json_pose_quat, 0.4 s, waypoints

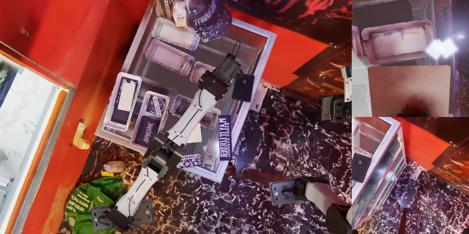R 275 -358 318, 49 -1 -87, 0 -100 1, 92. L 405 -75 15, 19 -15 -97, -59 -81 1, 16. Camera 188 96 1333, 9 -1 -100, -14 -99 0
{"right": {"position": [0.275, -0.358, 0.318], "rotation": [0.007, 0.967, 0.003, 0.253], "gripper": 0.092}, "left": {"position": [0.405, -0.075, 0.015], "rotation": [0.042, 0.943, -0.309, 0.116], "gripper": 0.016}}

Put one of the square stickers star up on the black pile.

{"left": {"position": [0.374, -0.046, 0.010], "rotation": [0.040, 0.944, -0.309, 0.111]}}
